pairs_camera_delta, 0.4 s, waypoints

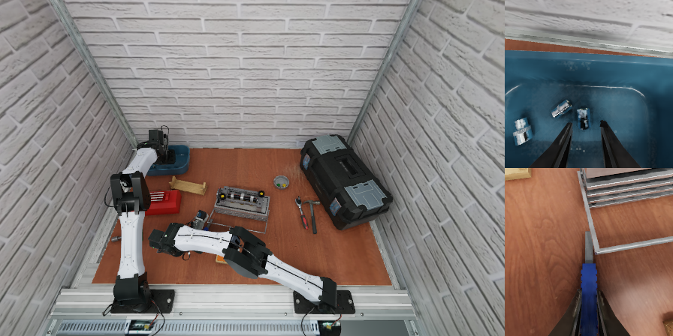R -206 279 897, 21 11 97, 93 28 -23, 19. L -429 -41 1135, -6 13 99, 100 -7 7, 30. Camera 886, 1 -64 -77

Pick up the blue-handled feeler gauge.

R: position x=+5 y=+8 z=-23 rotation rx=-0.1 ry=+0.6 rz=+0.7 grip=-19 | L: position x=+2 y=-37 z=-38 rotation rx=+4.6 ry=-0.1 rz=+0.8
